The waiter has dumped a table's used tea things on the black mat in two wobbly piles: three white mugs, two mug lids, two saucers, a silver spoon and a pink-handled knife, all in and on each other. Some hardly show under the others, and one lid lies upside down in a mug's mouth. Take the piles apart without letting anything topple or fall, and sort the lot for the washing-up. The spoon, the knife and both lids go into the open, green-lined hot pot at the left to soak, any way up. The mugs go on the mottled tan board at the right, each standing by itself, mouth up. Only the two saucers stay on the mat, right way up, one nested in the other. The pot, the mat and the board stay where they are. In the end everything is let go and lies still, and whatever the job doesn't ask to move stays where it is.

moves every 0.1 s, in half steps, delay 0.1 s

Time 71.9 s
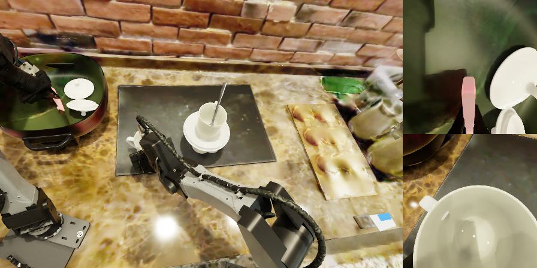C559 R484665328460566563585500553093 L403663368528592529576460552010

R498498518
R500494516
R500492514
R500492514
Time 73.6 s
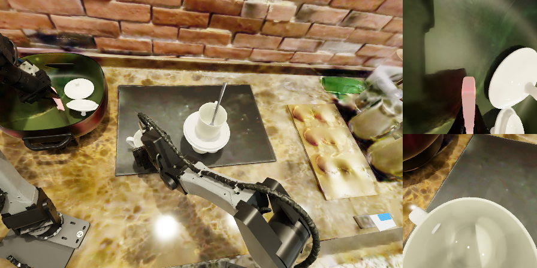C559 R484664331460565565585501552081 L403662368529591529576460552010

hold
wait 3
R502484500 L500500500500500500527
R502468498 L500500500500500500527
R513444490500504500490 L498490496500500500521
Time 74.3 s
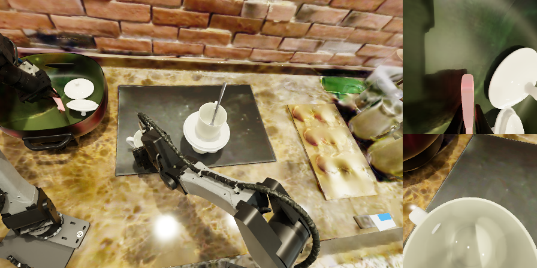C559 R484664331460565565585501552081 L403662368529591529576460552035

R524422481500506500490 L495480495
R541402469500510500490 L491462491500502502500
R548384464504514504490 L489450489502502502500
R554374461509518507490 L492436483507504505500
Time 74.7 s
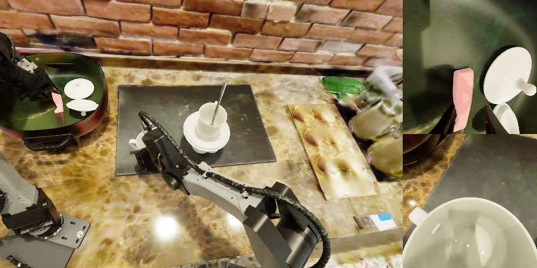C559 R487661328463569562586499552081 L403658369528591530576460551036

R556380461509520507490 L497426478511506507500
R556394459509520505490 L516422480513508509500
R556406459507520505490 L529422489515510510500
R547424468506516503490 L529444492511508509500
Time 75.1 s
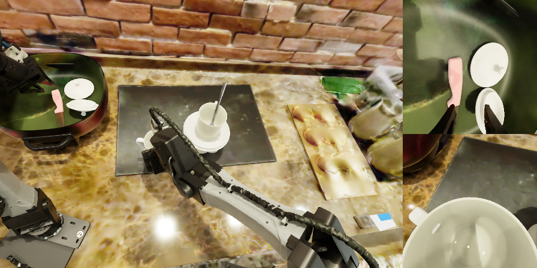C559 R495649321466568565588500547081 L403645367526590536578459547036

R549426468507516505490 L546456499511510509500
R552424466509518505490 L555464504511508511500
R547428468509516505490 L547474505509506509500
R552418464509516505490 L551478508511504511500
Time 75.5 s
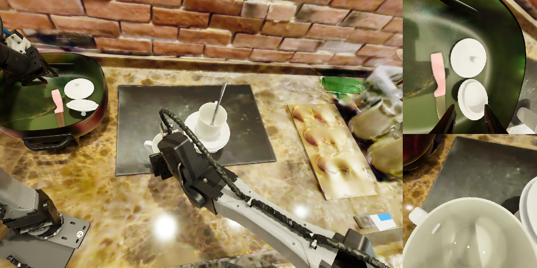C559 R502643315470569566591499542081 L413633366525587543582458537036

R558414461509518507490 L552484512512500513500
R551428468509516505490 L538498512507500511500
R559428467509518505490 L540496515511500511500
R564430466508518503490 L538494518514498512500
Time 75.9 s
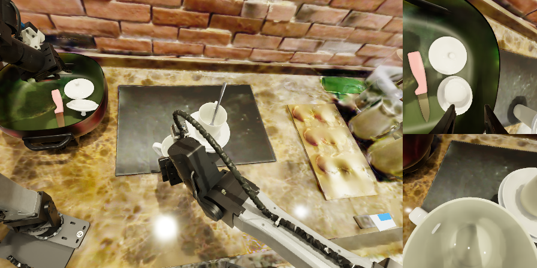C559 R508635310472568568593500538081 L422628367524585548585458532036

R559442471506518503490 L528500517509496511500
R569436472508518503490 L537496520511498511500
R578436477508520503490 L533494522514496512500
R576442479508518503490 L528500519511496511500
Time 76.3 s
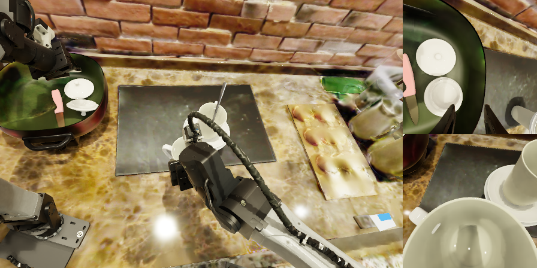C559 R515630305475568569594500534081 L430626368522583552587459528036

R585442486508520503490 L534496518511498511500
R594444491508520503490 L533496520514498512500
R590450493506520501490 L531498521514498512500
R590454495506516501490 L541494519516498512500
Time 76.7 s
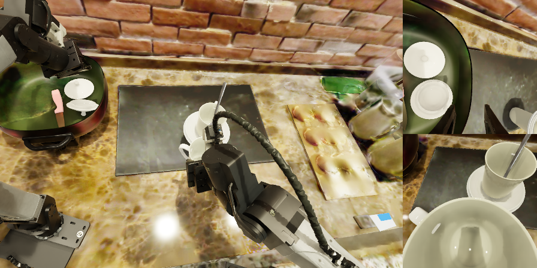C559 R528624304482567572597500525081 L438623368522580556589460523036

R586456498506514501490 L543492519516498512500
R585460504506510501490 L550490518518498514500
R581462506506510501490 L552490518520498514500
R572468510506506501490 L550492514520496514500
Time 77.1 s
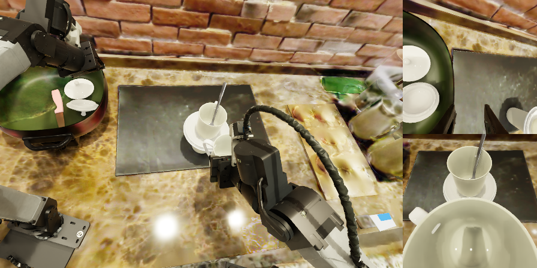C559 R540621306487567573599500517081 L447620368521577560591462518036

R564470511506506503490 L548494512520494514500
R560470515508504503490 L545496507520494512500
R558470517508504503490 L545500505520494512500
R559470521510504503490 L542500501520494512500
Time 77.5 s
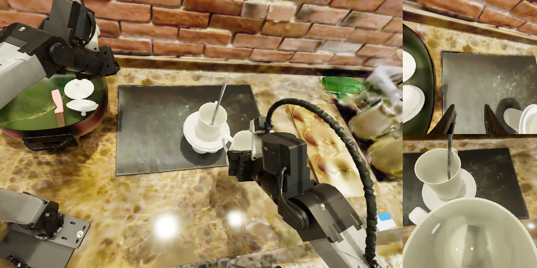C559 R553621310493569572600500510081 L459618366520573565593465511036

R556468528510504503490 L542498501522494512500
R557468536512504503490 L540498501522494512500
R556470544512504503490 L538498501522494512500
R557466554514504502490 L538498501522492512500
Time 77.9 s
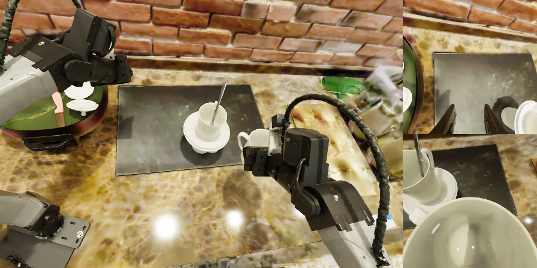C559 R565623313497571571600500504081 L468617363519569570595468506036

R560460561518504502490 L538500500521492510500
R538450552520502502490 L523502505517492508500
R539442556524502501490 L519500508515492508500
R546440561524504501490 L519498508517492508500
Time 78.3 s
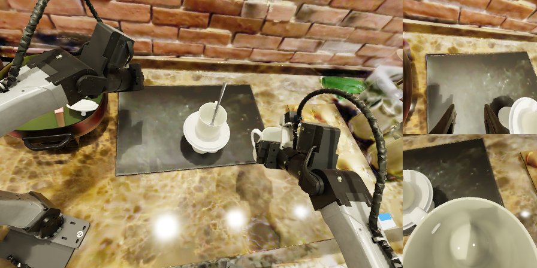C559 R574627318502573569600500498081 L474617360518566573595470503036

R546442561524504501490 L523500505515494508500
R556448566522506499490 L529502503515494508500
R558450566522506499490 L527504503515492508500
R556448564522506499490 L527508503515492508500
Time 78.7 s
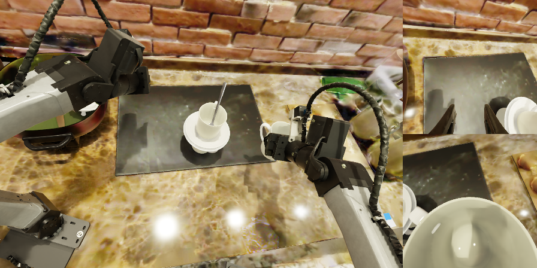C559 R584628326504572569600501493081 L480615358518562577596473499036

R558448568522506499490 L529510503515494508500
R562450567522508497490 L529512503515492510500
R554448564522506497490 L527514505513492509500
R558450564522506497490 L531514504515492510500
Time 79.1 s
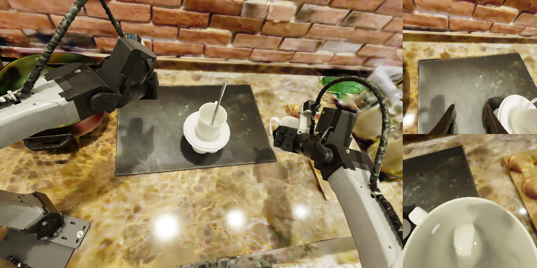C559 R593630332508572569599501488081 L485614355519558579596474497036

R560452565522506497490 L535518504513494511500
R553448560522506495490 L531518504513494511500
R558452562522506495490 L532518502513494511500
R560454563522508495490 L534516502515492510500
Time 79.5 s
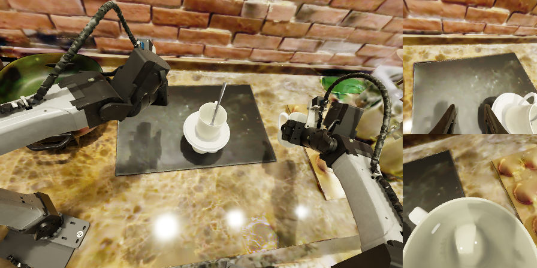C559 R602633339511572568598501482081 L491613353519555582597476493036

R553452558522506495490 L530516502513492511500
R558456562522506495490 L534516502515492510500
R564458561519508494490 L536510502517492510500
R553452556519506494490 L533508504515492506500
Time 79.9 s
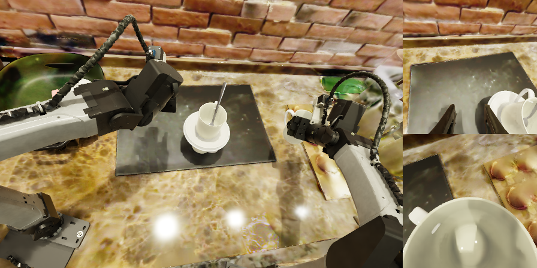C559 R611636345514572568597502478081 L497614350518552584598480491036

R559456557519508494490 L538506501517494508500
R563460557519508494490 L540502501517494508500
R555454554519508494490 L537498504517494506500
R561462555519508494490 L540496501519494506500
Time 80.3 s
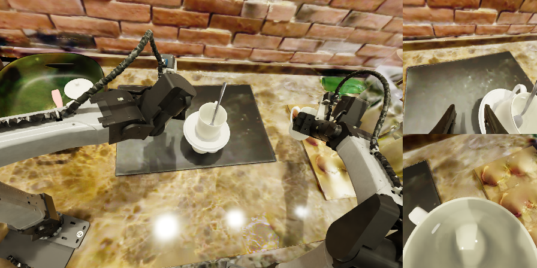C559 R619639351518572568596502473081 L503615348518549586598483489036

R563464555517510494490 L544496501519494508500
R552458550517508494490 L536496502517494508500
R558464551517510494490 L544498501519496508500
R566468551517512492490 L544500499519494510500
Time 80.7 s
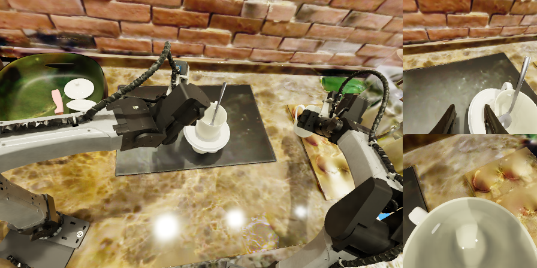C559 R628643357520572567595502469081 L510614345519544588598486486036

R556462546517510492490 L538500501519494508500
R562470547517512492490 L544500499519496508500
R564474547515512494490 L546500499519496510500
R575476556517514494490 L554498498521496510500
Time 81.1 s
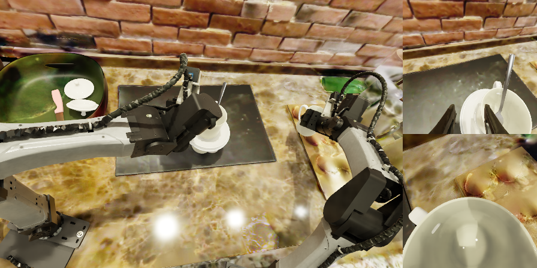C559 R635647363523571566594501466081 L517614343520539590598489483036

R577480553515516494490 L560502497521496510500
R574484548515516494490 L552504500520496512500
R570484544513516492490 L549504502519494510500
R563484543513514492490 L543504509519494508500
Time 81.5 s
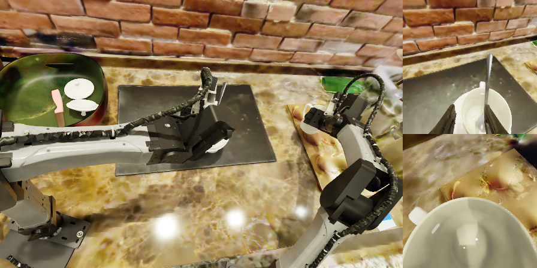C559 R646654369527570566592501461081 L526613341521534592598494480036

R561486541513514494490 L540506513517494508500
R557492538511516495490 L534510516515494508500
R552494532511516495490 L530510517513494507500
R543490525509514495490 L524510513511494505500
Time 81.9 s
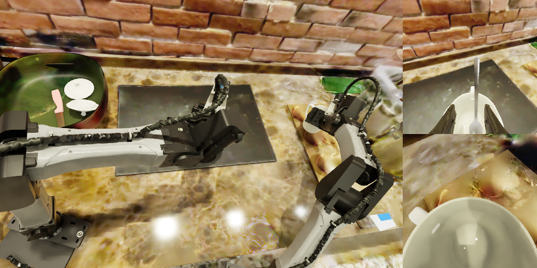C559 R653659374531569565590501457081 L531613342521530593598496479036

R532488518509510495490 L519510510509494505500
R526480515511508495490 L515512508509494505500
R522478514511508495490 L513514509509494505500
R520484514511508495490 L511516507507494505500
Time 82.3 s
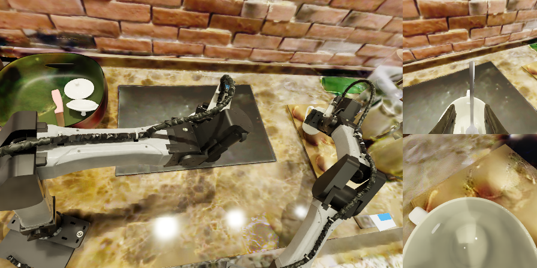C559 R656664375532569564589501454081 L533613343521529593598497479036

R520488514511508495490 L511518507507494505500
R517494510510508497490 L511516507507494505500
R517500508508508497490 L511516507507494505500
R515504506506508497490 L511516507507494505500
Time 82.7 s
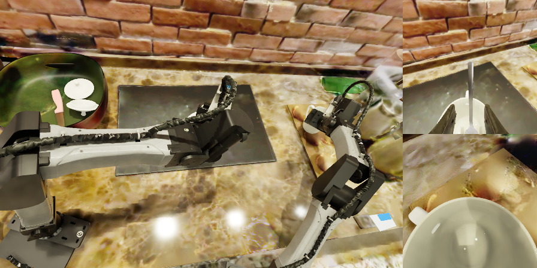C559 R657664377534567566588501453081 L534613343521528594598497479036

R515506504504506498490 L509516507506494503500
R512506503504506500490 L507516505506494503500
R510506501502506500490 L507516505506492503500
R510506499500506500490 L507518505505492505500
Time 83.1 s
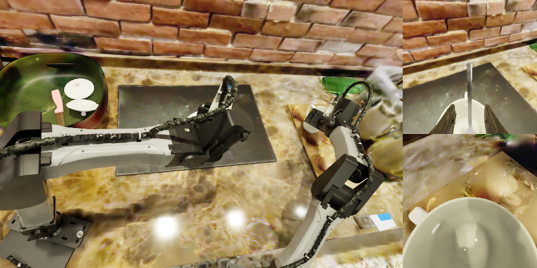C559 R657664377535566567588501453081 L534613343521527594598497479036

R508506497 L505518505505494505500
R510506497 L502510504
R508504497
R508506497
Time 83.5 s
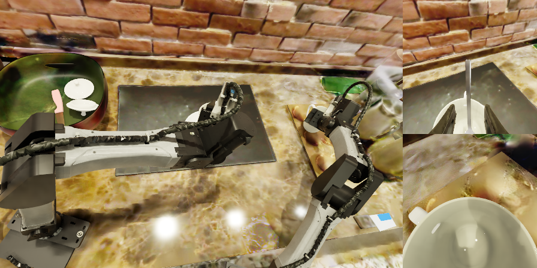C559 R658664378535565567588502452081 L535615344518526595598500481036

R506506497
R504504498
R504504496 L500504498
R502504496 L500504498
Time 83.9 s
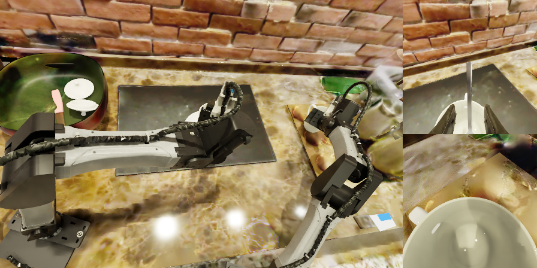C559 R658664378536565567587501451081 L535614344518525595598500482036

R499504494 L500504498
R499504494 L500504498
R499504494 L500504498
R499504494 L498504498
R499504494 L498504498
R499504494 L498504500
R499504494
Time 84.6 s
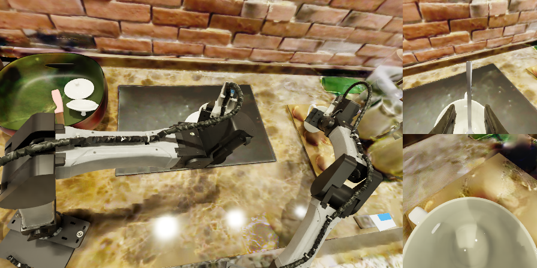C559 R658664378537565567587501451081 L535615344518525595598500482036

R499504494
R500504496
R500504496
R500504496
R500504496
R500504496
R500504496
R500504496 L503502524
R498504496 L503506544
R498504496 L505506544
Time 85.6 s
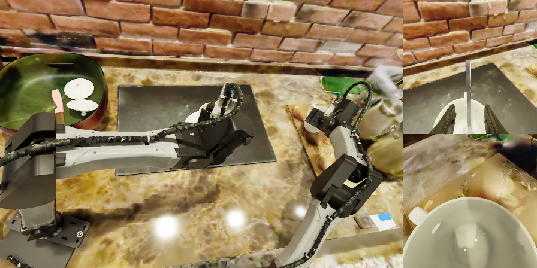C559 R658664378537565567587501451081 L535615344519526595598501481036

R498504498 L510508549
R498504498 L516506546
R498504498 L521502542
R498504498 L519498540501500494500
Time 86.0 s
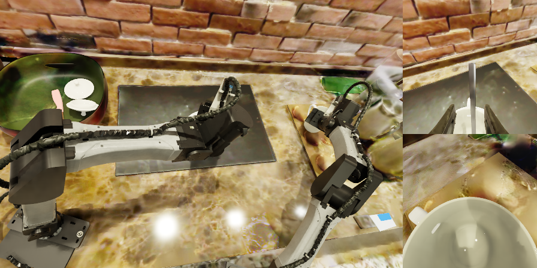C559 R658664378537565567587501451081 L535619350518527595598502481036

R498504498 L516494536501500494500
R498504498 L514492533503500494500
R498504498 L512494531503500494500
R498504498 L512496531
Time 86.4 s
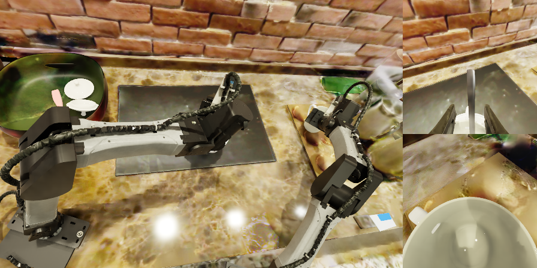C559 R659664378537565567587501451081 L536619354518528594598501481036

R498504498 L514498531
R498504498 L513494527
R498504498 L511492521
R500504498 L508490517
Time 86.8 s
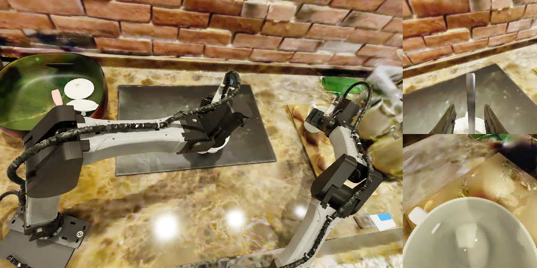C559 R659664378537565566587501451081 L537620356518528594598501481036

R498502498 L508490515
R498504498 L508490515
L506490515
L506492513
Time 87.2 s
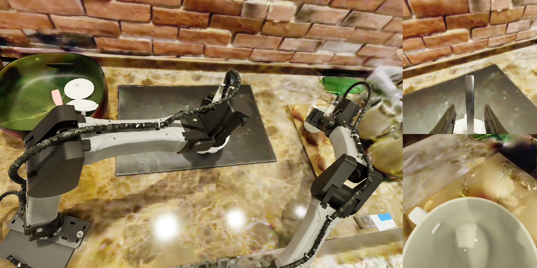C559 R658664378537565566587501451081 L537619357519527595598500481036

L503496508
L502498504
hold
hold
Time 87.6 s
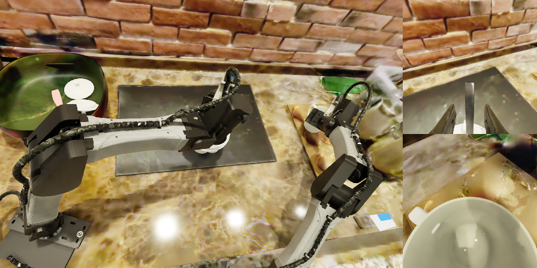C559 R658664378537565566587501451081 L538619358518526595598499481036

hold
hold
L500500500500500502464
L500500500500500502464
L500502500500500502485
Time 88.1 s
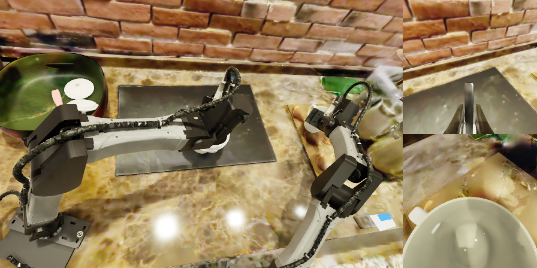C559 R658664378537565566587501451081 L538618358519526595598499481009

L500502498498500500493
L500502498498500500493
L500500498500500500493
L498502498
hold
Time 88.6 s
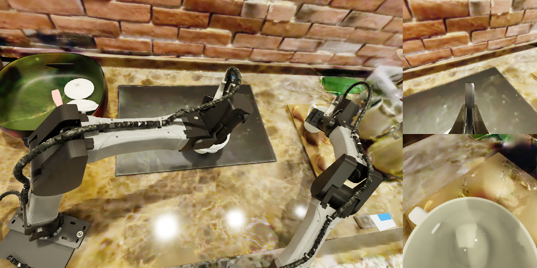C559 R658664378537565566587501451081 L538618358519526595598499481009

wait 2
R500500498500500500514 L498492502
R500500498500500500514 L499480506
R495490491500500500512 L499462512
R496450502513498494500 L500446518
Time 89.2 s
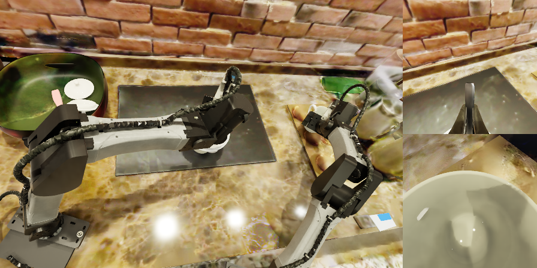C559 R657672372535573559586500449093 L538617358519526595598499481009

R495414509523496491500 L500440520
R493390507527496489500 L498446520
R495358513532496484500 L500458518497500508493
R496348515534494484500 L500464516495502509493
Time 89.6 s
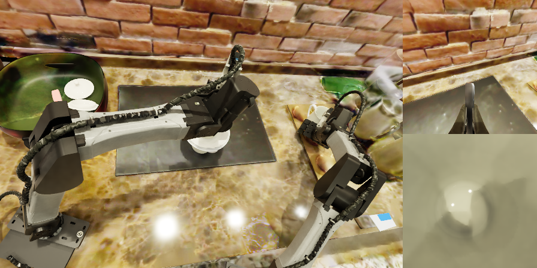C559 R654675366532578554586500449093 L538606361519524595598496482009

R506356530536494482500 L499482510495502509493
R501358528536492484500 L497486508495502509493
R494362521534490484500 L499482510497502508493
R477364511533486486500 L500472514497502508493
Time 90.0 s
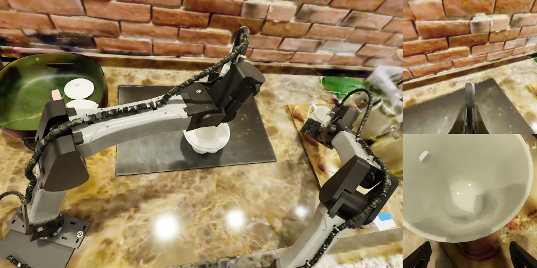C559 R651668361533577554586500449093 L539600364519525595598497481009

R469352514535480486500 L500466514499500506493
R479360529537482486500 L497480510499500506493
R468360534537480486500 L497486508499500506493
R449368532535476488500 L497490508497502508493
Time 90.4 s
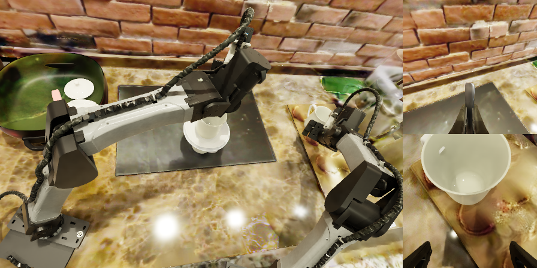C559 R647659356532576557588499452093 L539595365519525595598497481009

R457384531531478488500 L499490508497502506493
R444376539533476488500 L489482511
R432372538533474490500 L480478515496502502493
R436384534531476490500 L482482514
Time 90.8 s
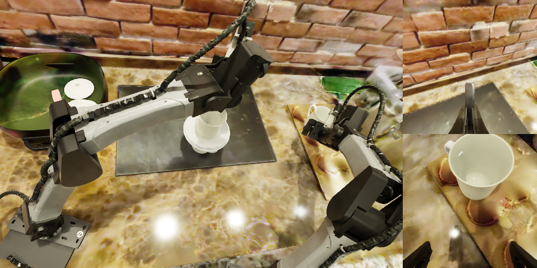C559 R641655354529576558590499456093 L538592367519525595598497481009

R436382534531474492500 L460484523492500501493
R436384534531476492500 L443488529490500501493
R431388528529474492500 L425488533488500499493
R443398531529478492500 L438480519492500497493
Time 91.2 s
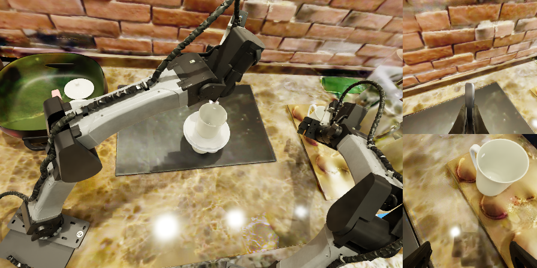C559 R631649352524575561593499464093 L531593373517530594598499482009

R441396531529478492500 L431472510491500495493
R439398527530478494500 L426470507491500493493
R428396523528476495500 L415478510489500495493
R441398527530478494500 L429478508491500495493
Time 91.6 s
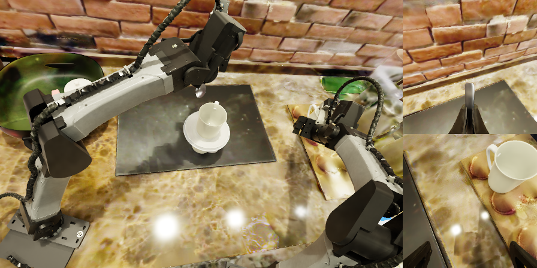C559 R623646350520576562595499470093 L521592377516535592599498484009

R441396525532478494500 L426484507492498497493
R436400522530478496500 L428492503490498497493
R425402517528476497500 L418500504488498499493
R437404526530478496500 L434492502492498497493
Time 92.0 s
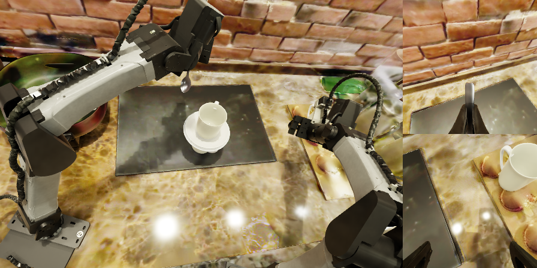C559 R616642348517576563597500475093 L511593380513540591599498486009

R436404522530478496500 L430492502492496497493
R436410518530478496500 L427496499490496497493
R425410511528476497500 L415504500488496497493
R438412517530478498500 L429498496492496497493
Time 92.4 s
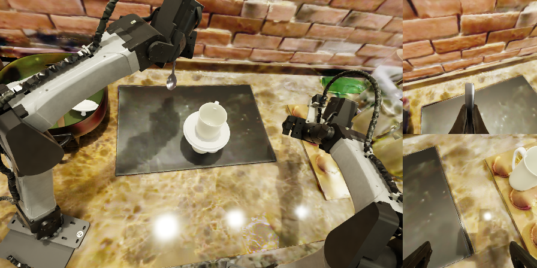C559 R608640346513576564598500481093 L500595383510546588599498490009

R438408517530478498500 L431498494492496497493
R435412514530478498500 L433500492490496497493
R422414507528476499500 L420510491488496499493
R433416514530478498500 L433504492490496499493
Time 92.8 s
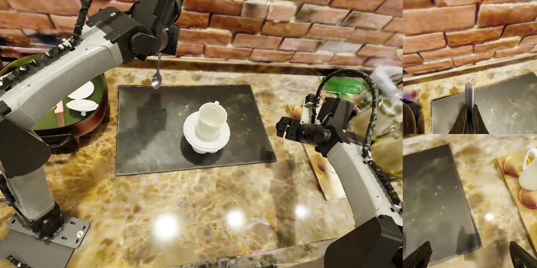C559 R600637343508576565599500487093 L489599385506551586600498494009

R437414513530478500500 L432506490490496499493
R435416512530478500500 L434506488490496499493
R422416507528476501500 L422516485488494499493
R435418512528478501500 L436508487492496499493
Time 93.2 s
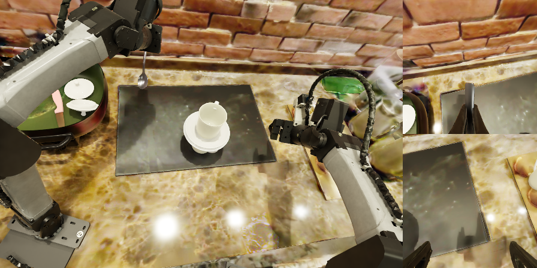C559 R591635339503576565600500495093 L476603386501558582600498500009

R437416512530480502500 L438508485492496499493
R436422508529480503500 L438510483490498499493
R422422503527478503500 L427520482488496501493
R418418504529478503500 L413524482486492502493
